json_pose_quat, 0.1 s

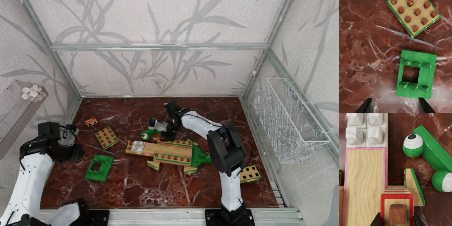R 360 -19 96, 8 49 -87, 99 -16 0, 31. L 229 355 174, 42 2 -91, 1 -100 -2, 50. Camera -130 -57 876, 64 0 -77, 0 -100 -1
{"right": {"position": [0.360, -0.019, 0.096], "rotation": [0.168, -0.735, -0.627, -0.197], "gripper": 0.031}, "left": {"position": [0.229, 0.355, 0.174], "rotation": [0.011, -0.977, -0.001, -0.215], "gripper": 0.050}}

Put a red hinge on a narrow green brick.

{"right": {"position": [0.360, -0.018, 0.108], "rotation": [0.175, -0.731, -0.625, -0.209], "gripper": 0.000}, "left": {"position": [0.229, 0.356, 0.174]}}
